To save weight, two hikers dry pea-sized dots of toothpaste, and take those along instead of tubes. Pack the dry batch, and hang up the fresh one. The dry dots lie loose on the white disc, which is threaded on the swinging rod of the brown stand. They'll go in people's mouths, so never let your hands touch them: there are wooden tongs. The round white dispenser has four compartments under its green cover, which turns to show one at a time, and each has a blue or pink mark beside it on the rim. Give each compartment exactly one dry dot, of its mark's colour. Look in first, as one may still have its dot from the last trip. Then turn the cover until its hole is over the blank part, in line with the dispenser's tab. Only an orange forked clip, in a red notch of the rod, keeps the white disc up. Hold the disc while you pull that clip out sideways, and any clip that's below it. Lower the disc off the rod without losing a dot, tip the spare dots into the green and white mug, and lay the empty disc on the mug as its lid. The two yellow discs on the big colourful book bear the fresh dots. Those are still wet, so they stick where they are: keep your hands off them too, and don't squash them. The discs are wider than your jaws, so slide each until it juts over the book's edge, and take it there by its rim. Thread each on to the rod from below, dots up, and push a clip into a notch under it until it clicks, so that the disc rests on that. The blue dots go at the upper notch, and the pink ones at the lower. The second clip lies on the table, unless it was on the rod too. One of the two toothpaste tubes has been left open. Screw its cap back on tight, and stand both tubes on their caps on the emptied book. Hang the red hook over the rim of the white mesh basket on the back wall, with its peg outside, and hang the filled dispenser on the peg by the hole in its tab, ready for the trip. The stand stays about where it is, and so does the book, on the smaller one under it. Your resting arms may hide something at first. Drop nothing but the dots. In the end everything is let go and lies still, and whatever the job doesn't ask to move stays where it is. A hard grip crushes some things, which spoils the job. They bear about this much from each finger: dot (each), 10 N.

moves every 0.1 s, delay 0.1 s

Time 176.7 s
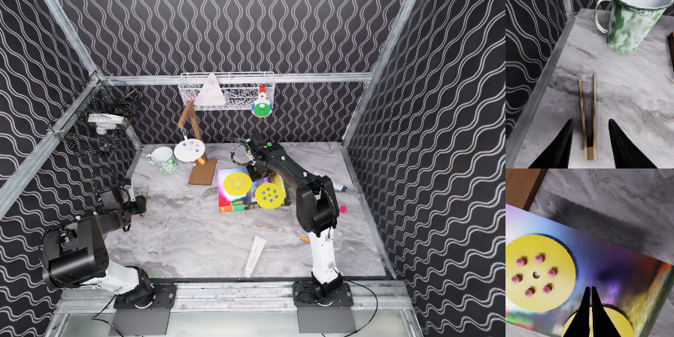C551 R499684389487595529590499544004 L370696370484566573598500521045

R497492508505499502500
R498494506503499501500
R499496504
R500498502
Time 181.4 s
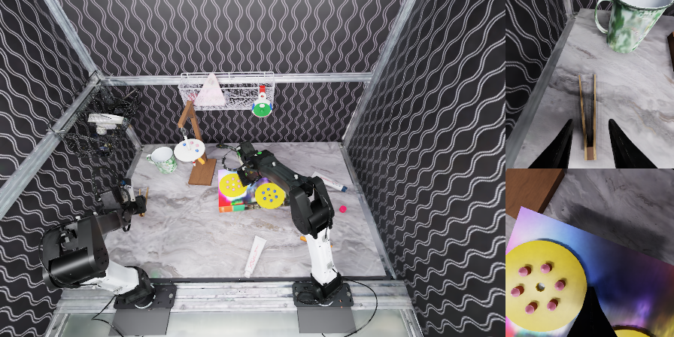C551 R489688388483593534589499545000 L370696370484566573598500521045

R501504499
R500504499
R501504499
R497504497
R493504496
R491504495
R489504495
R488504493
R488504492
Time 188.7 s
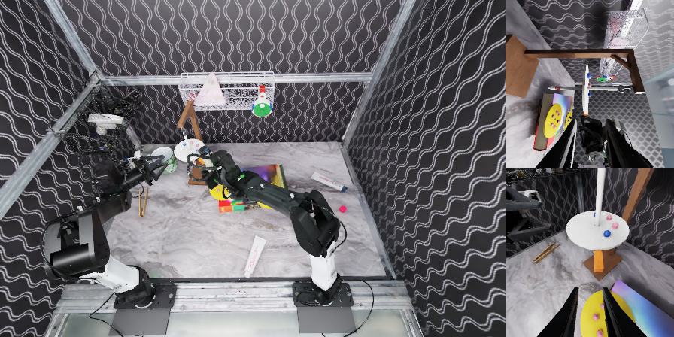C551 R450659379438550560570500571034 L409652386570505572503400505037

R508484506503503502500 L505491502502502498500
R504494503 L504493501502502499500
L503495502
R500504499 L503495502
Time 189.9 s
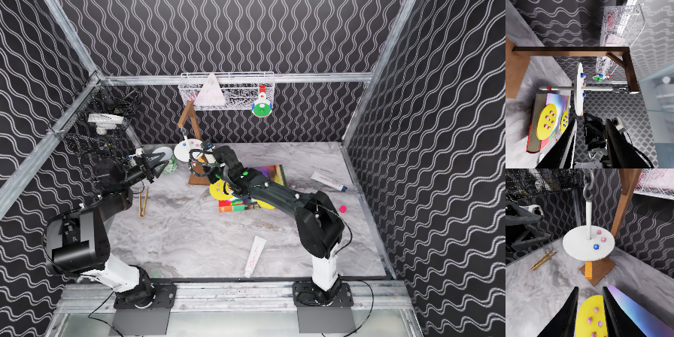C551 R452653382439545565572499569034 L410650387571502570500400503037

R500503499
R499502499
R499502499
hold
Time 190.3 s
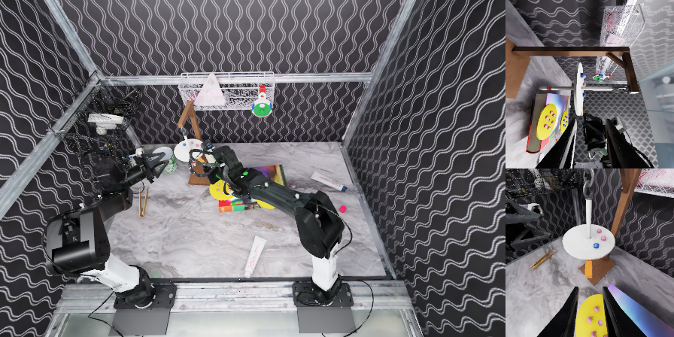C551 R452653381439546564572499569034 L410650387571502570500400503037

R493503505 L506508504
R489505509 L510514508
R487505511 L510516509
R486512512 L508514510
R488517511 L506509510501497500500
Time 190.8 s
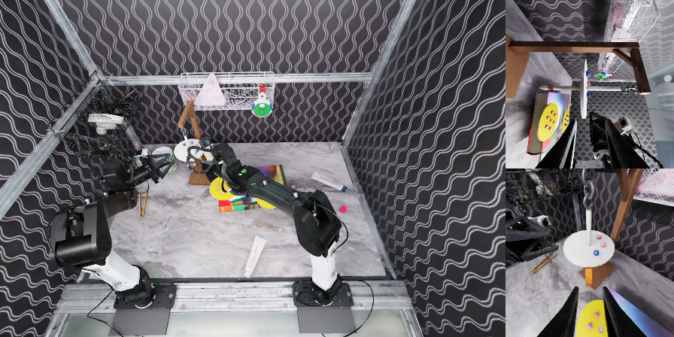C551 R450651383438544565572499569034 L414654389573503568500400504037

R488516510 L506508510502497500500
R490514508 L504506508501497500500
R491512507 L502503508501496500500
R492512507 L502500508501496500500
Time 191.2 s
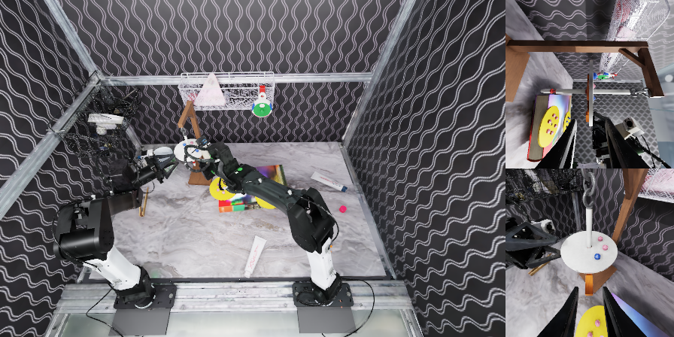C551 R447652386438544565572499569034 L417656391573503568500400504037

R492513507 L503499509501497500500
R492514508 L503500509
R492515508 L503500509
R493514506 L501501507
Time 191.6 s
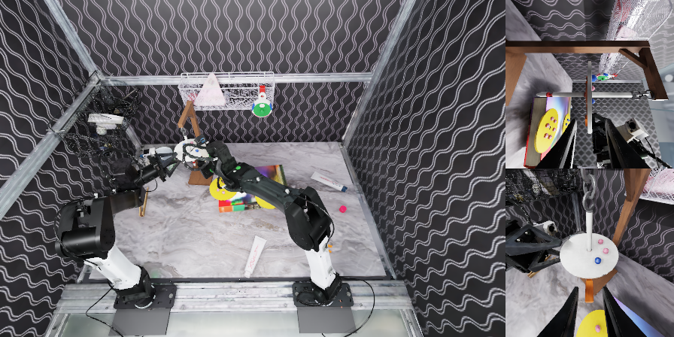C551 R445652387438544565572499569034 L419656393573502568500400503037

R495514505 L499501505
R497513503 L497502504
R497513503 L497502503
R497513503 L497502503
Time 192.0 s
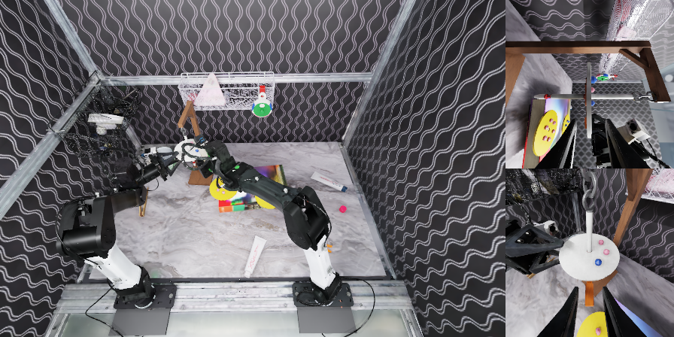C551 R445653388438544565572499569034 L420656394573502568500400503037

R497513503 L497501503
R497511503499500499492 L497501502500498500492
R498507502500500499492 L498501501500499500492
R499501501500500500484 L499501501500499500484
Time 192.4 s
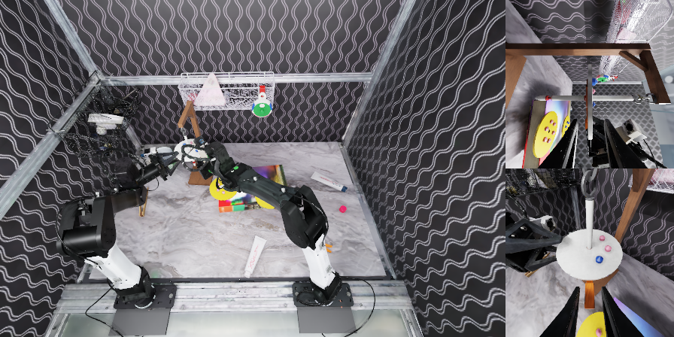C551 R444656389439546564572499569029 L419656394572502569500400503031

R500497501501500500484 L499501500500499500484
R500497500501500500487 L499500500500500500485
R500498500501500500491 L500500499500500500489
R500499500501500500491 L500500499500500500491
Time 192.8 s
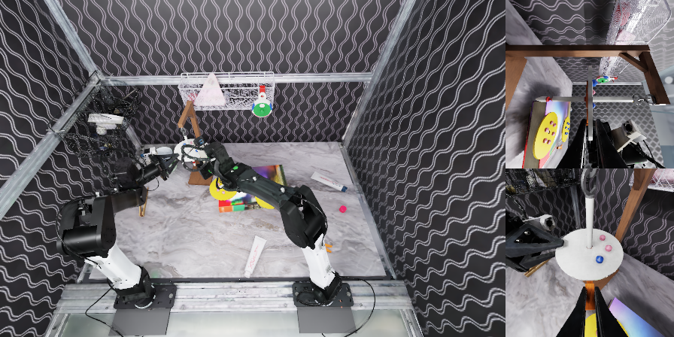C551 R444656389439546564572499569012 L419656394571502570500400503008

R500499500501500500495 L500501499500500500495
R500499500500500500495
R500499500500500500495
hold
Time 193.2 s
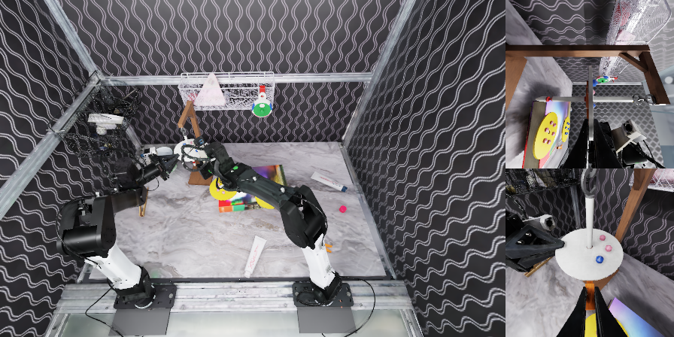C551 R444656389439546564572499569012 L419656394571502570500400503005

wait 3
R504499495
R508499491
R514500485
R519499479
R527499471
R532500465 L496501503
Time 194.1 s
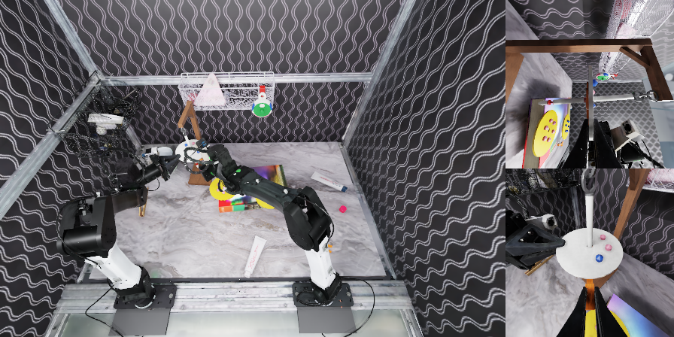C551 R447656386439545565572499569012 L421656394573501568500400502005

R527500470 L495501503498497500496
R526497471 L497501501
R527492471
R529491468502500502490 L502499499
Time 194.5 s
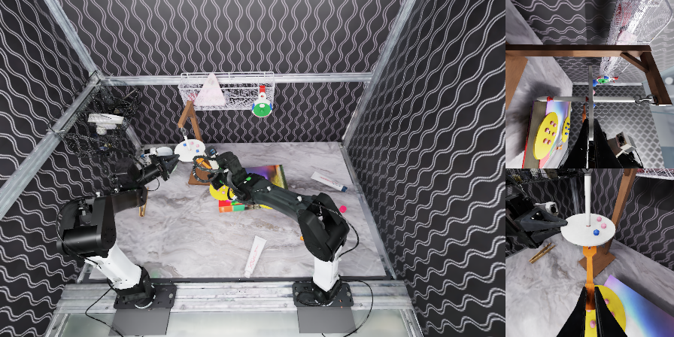C551 R456659377440549564572499569012 L419657394571502570500400504005

R534485479503494503490 L502497499
R538483490503489503490 L502496499
R529487496503488503490 L502496499
R530491503502484501490 L501496499
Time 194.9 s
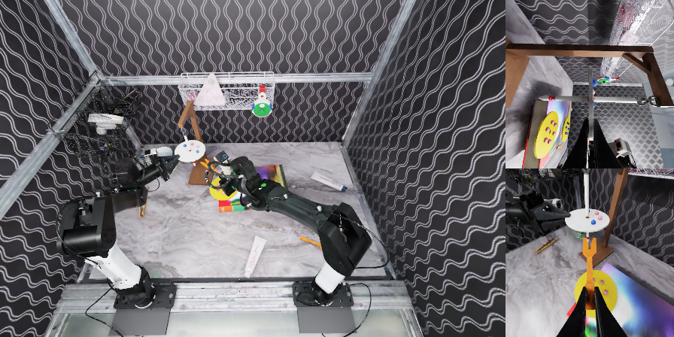C551 R468657372438548562570499571012 L419658394571503570500400505005

R527495503501478500490 L501495499
R520497499500478500490 L501495499
R520496505501475500490 L501510499500501502496
R515494509501471501490 L501525499499501504496
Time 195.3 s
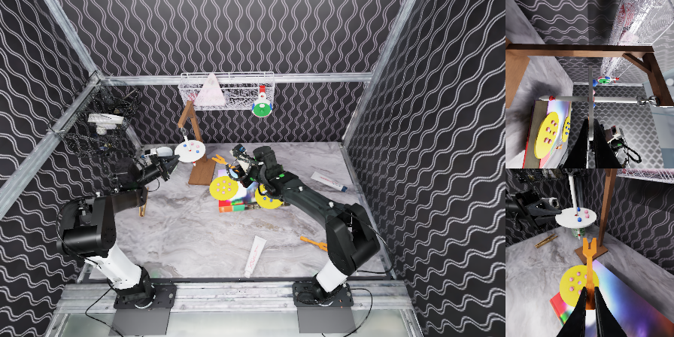C551 R479656379431548554561499579012 L419658394571503570500400505005

R505497518501467501490 L501538499497501505496
R500504524500467501490 L501551499494501505496
R493508509499473501490 L501544499494501504496
R491508492498480501490 L501543499495501504496
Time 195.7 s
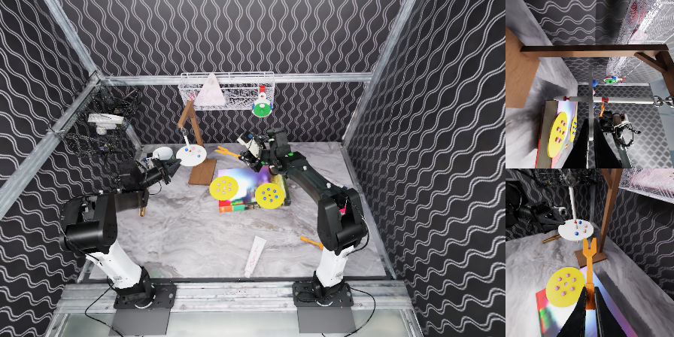C551 R483653392420546539542497591012 L419665394571508570505400506005

R494505480497487501490 L501544499496501504496
R495499483498491501490 L501552498495501504496
R496498488498494501490 L502557498495500504496
R497498490498495501490 L502540497497500503496
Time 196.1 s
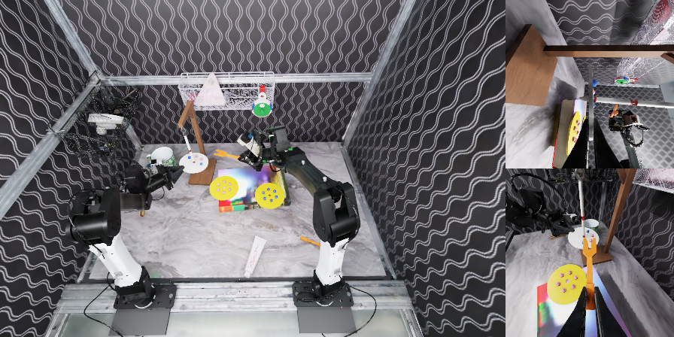C551 R482656391416546530532498595012 L419677395571514569508401511005

R497498492499496501490 L501522498
R498499494 L500508499
R499499497 L501504499
R499499498 L490506489
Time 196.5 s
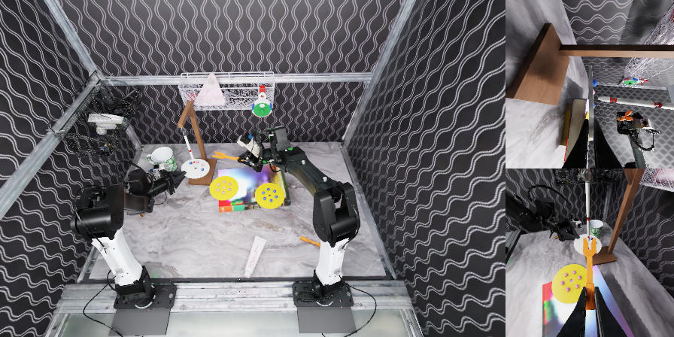C551 R482655389415546526529499596012 L419684394571517569510401513005

L479507479
L479506478
L477499476501500500496
L480493473503500500496
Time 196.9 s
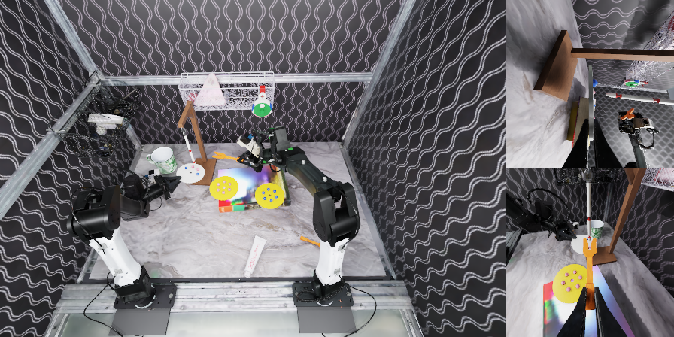C551 R482655389415546525528499596012 L412687390568518571510402516005

L482494471503496500496
L482496474503491500496
L485495481504488500496
L485492487504485500496
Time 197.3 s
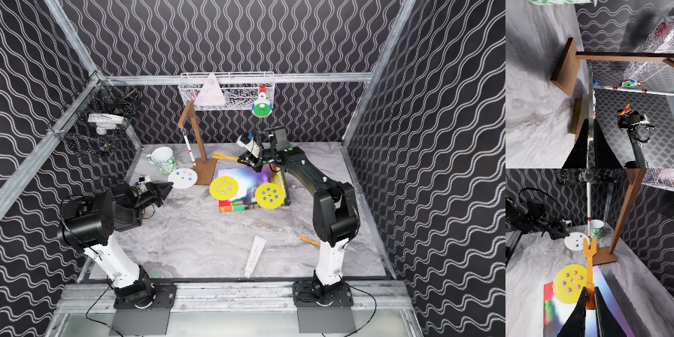C551 R482655389415546525528499596012 L406687381563518575509402516005

L483489494504483500496
L482486497504481500496
L482485500504480500496
L482486502503479499496
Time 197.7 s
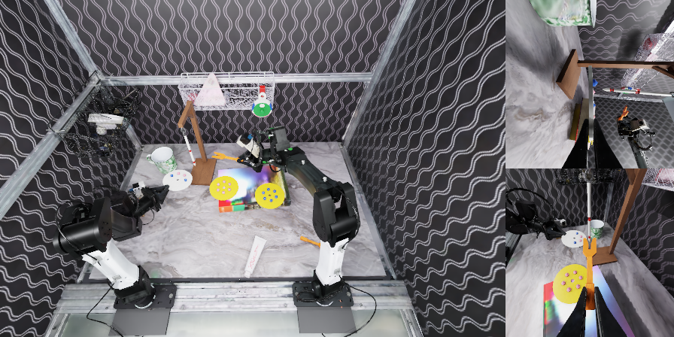C551 R482655389415546525528499596012 L402686377551517584508401515005

L484486504503479499496
L486487506502480499496
L487487507502480499496
L487487508502479499496
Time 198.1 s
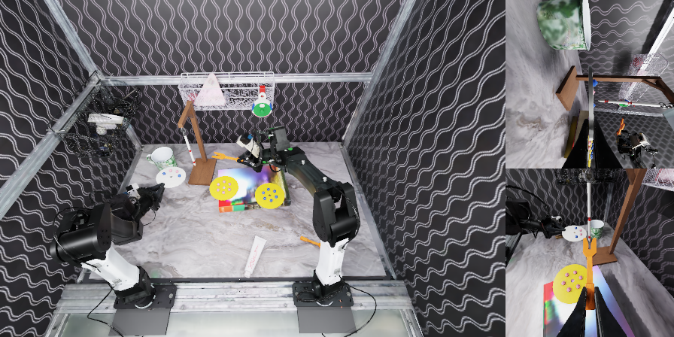C551 R482655389415546525528499596012 L398683378534516593507401514005

L486489507501478498496
L486491507501478498496
L485493508500478498496
L485495509500478497496
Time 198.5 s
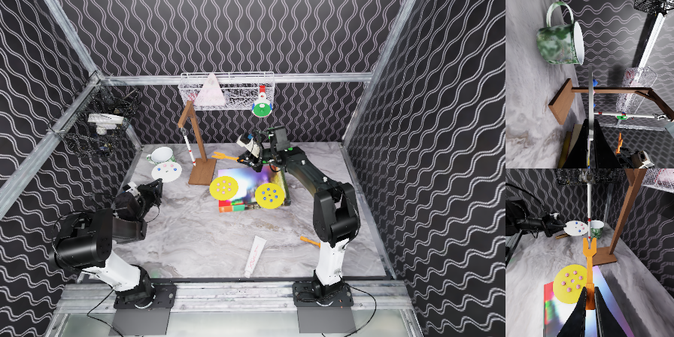C551 R482655389415546525528499596012 L397679380517513598506401512005

L485496510500477497496
L484494513501477498496
L483493516501477498496
L483495518501477498496
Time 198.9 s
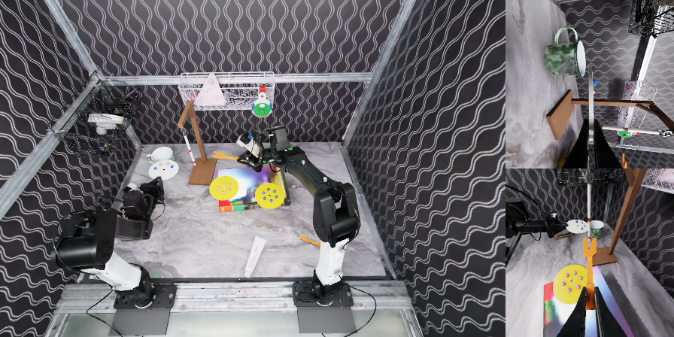C551 R482655389415545525528499596012 L395678382498513599504401513005

L483502519500477498496
L485508518499477498496
L485509517499478498496
L486506514500480499496
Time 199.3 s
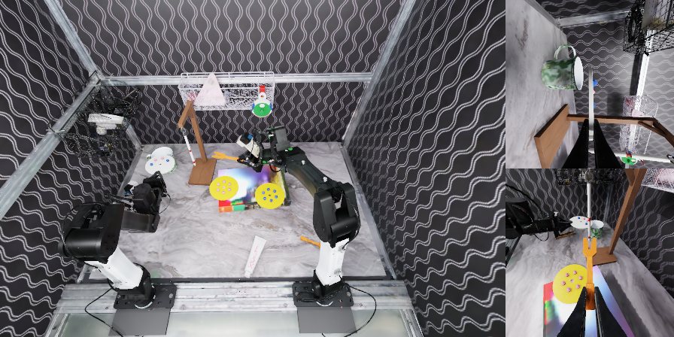C551 R482655389415546526528499596012 L393678388480512597502401513005

L487504512501482499496
L490504507501487498496
L492504506501489498496
L493503506501490498496
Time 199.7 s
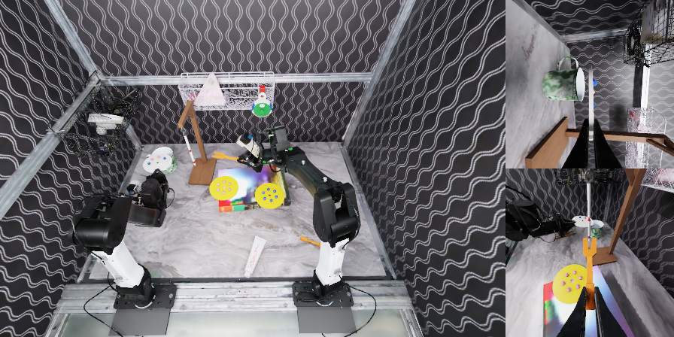C551 R482655389415546526528499596012 L391679391466512593502401514005

L495503509501490498496
L496504510501490498496
L496505508501491499496
L496506505500493499496
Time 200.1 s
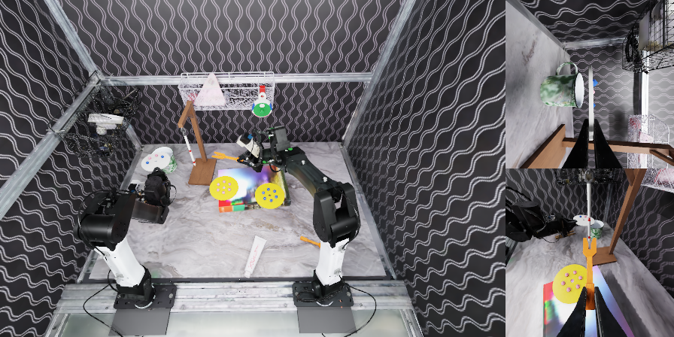C551 R482655389415546526528499596012 L390679394458511590501401512005

L497505502500495498496
L498502501500497498496
L500502502
L501503502
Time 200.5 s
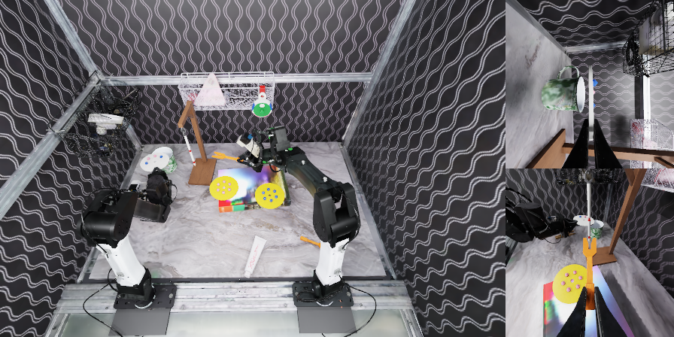C551 R482655389415546526528499596012 L389679394455511588500401513005

L501502502
L501503501
L501504501
L500505500
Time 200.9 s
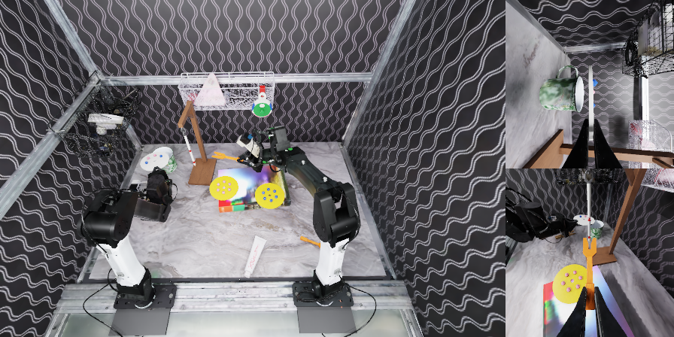C551 R482655389415546526528499596012 L389679394454511588499401512005

L500503500
hold
hold
hold
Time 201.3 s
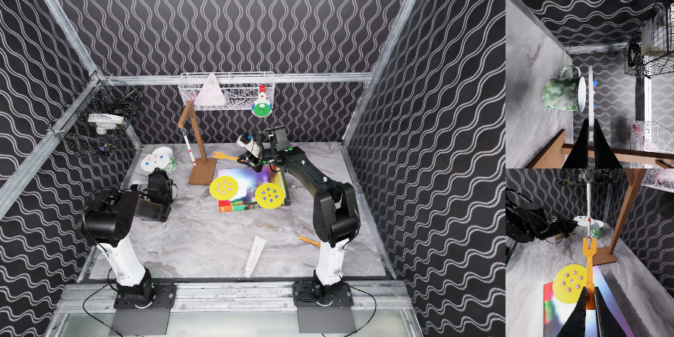C551 R482655389415546526528499596012 L389680394454512588498401513005

hold
L499498501495500501496
L498496502490500502496
L498492503486500502496
L498486502485500502496
L498487501484500502496
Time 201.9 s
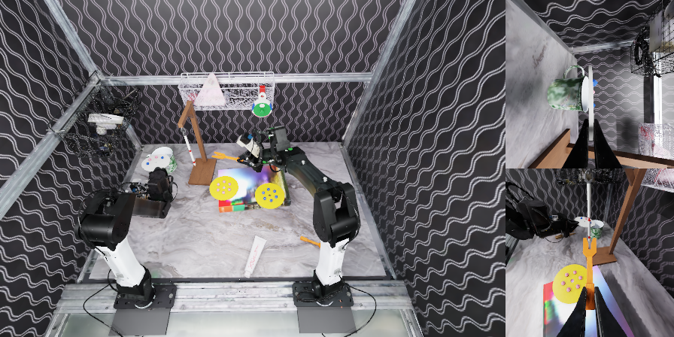C551 R482655389415546526528499596012 L389680396454520586499402522005

L498494500482501503496
L498499498482501503496
L499500497483501502496
L499497497486501502496
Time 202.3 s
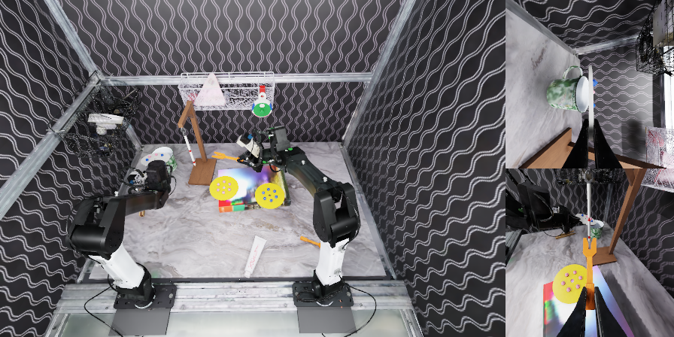C551 R482655389415546526528499596012 L389676397453531583500406535005

L499494498488501502496
L499492499489501502496
L499490499489501501496
L499488499490501501496
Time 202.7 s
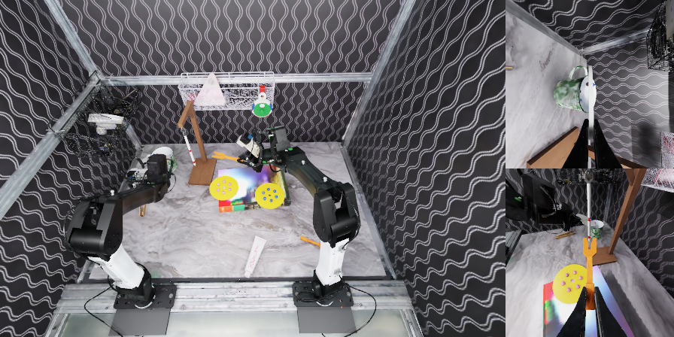C551 R482655389415546526528499596012 L390675398453540579501411546005

L498489498490501501496
L498491498489500501496
L498491498489500501496
L498492498489500502496
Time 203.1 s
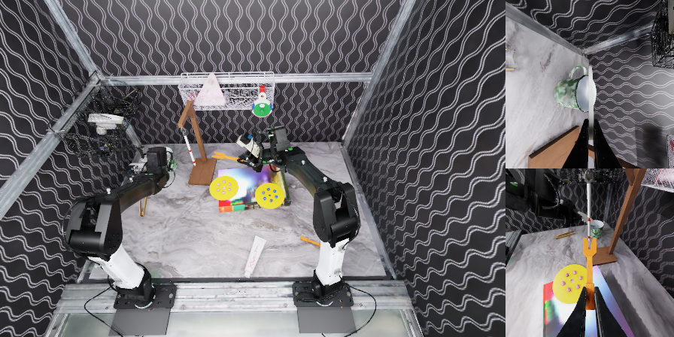C551 R482655389415546526528499596012 L390670400453547575502416554005

L497497498488500502496
L497503496489500501496
L497507495491500501496
L497510494493500501496
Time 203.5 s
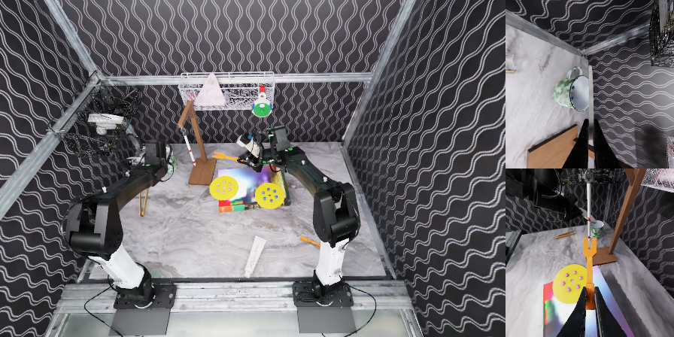C551 R482655389415546526528499596012 L390667401453550572503419558005

L497509495495500501496
L497507494504500500496
L497506491511500499496
L497506489518501499496
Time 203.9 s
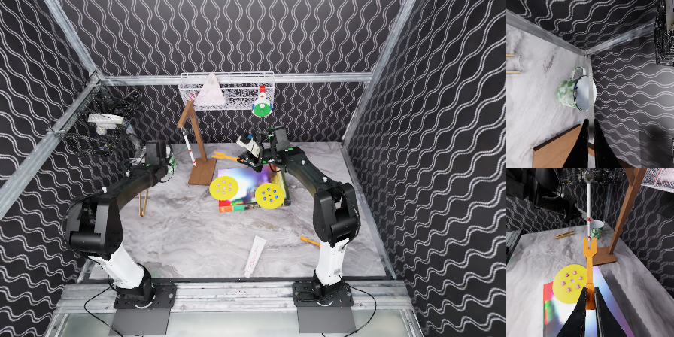C551 R482655389415546526528499596012 L390670399453552571503420560005

L497494490524501498496
L497488499526503497496
L497489507526505496496
L497491516525508496496
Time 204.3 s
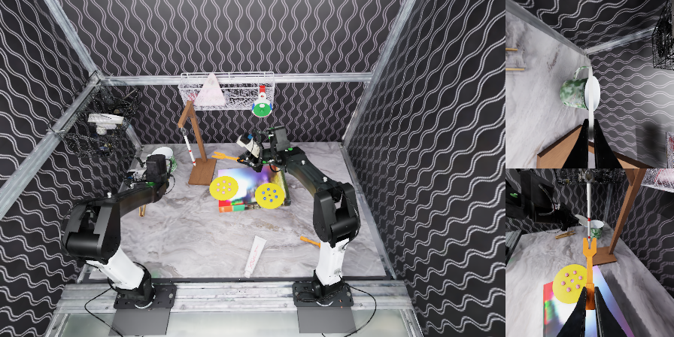C551 R482655389415546526528499596012 L389676396454542579501412547005

L497496521524510496496
L499498517517509497496
L501498514516510497496
L502494513516510498496
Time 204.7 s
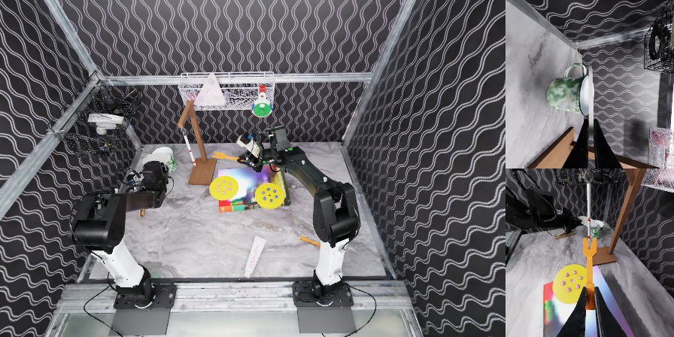C551 R482655389415546526528499596012 L387679401461530587499405532005

L501497512516509498496
L501499507511507499496
L501496505510507499496
L501493505511506499496
